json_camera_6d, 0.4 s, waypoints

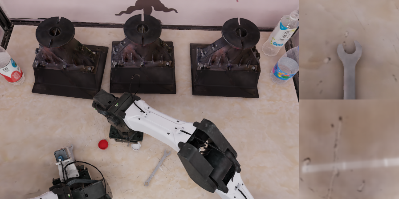R -70 127 891, -3 43 90, 99 10 -2, 22. L -239 208 850, -25 -39 88, 95 -29 14, 8. Camera 873, 2 -43 -90
{"right": {"position": [-0.070, 0.127, 0.891], "rotation": [0.101, -0.895, 0.434, 0.994, 0.104, -0.016], "gripper": 0.022}, "left": {"position": [-0.239, 0.208, 0.850], "rotation": [-0.205, -0.871, -0.447, 0.945, -0.294, 0.140], "gripper": 0.008}}

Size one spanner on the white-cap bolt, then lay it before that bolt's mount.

{"right": {"position": [-0.070, 0.126, 0.891], "rotation": [0.101, -0.895, 0.433, 0.995, 0.101, -0.025], "gripper": 0.000}, "left": {"position": [-0.238, 0.212, 0.852], "rotation": [-0.211, -0.881, -0.423, 0.945, -0.294, 0.142], "gripper": 0.000}}
